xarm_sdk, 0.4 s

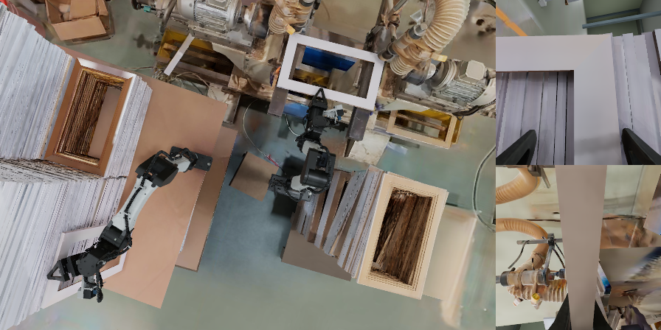R 431 -227 160, 99 4 -10, -10 -2 -99, 13. L -475 479 391, -64 76 -14, 1 19 98, 84. Camera 5 10 1349, 3 -2 -100, 28 -96 3
right.set_servo_cartesian([431.0, -226.9, 160.3, -95.9, -0.6, -87.4])
right.set_gripper_position(122)
left.set_servo_cartesian([-475.4, 479.0, 390.8, 98.2, -7.5, -141.0])
left.set_gripper_position(759)

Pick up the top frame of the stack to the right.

right.set_servo_cartesian([429.4, -226.9, 166.4, -95.0, -0.6, -87.8])
right.set_gripper_position(0)
left.set_servo_cartesian([-467.6, 481.7, 396.0, 98.1, -6.3, -141.7])
left.set_gripper_position(777)
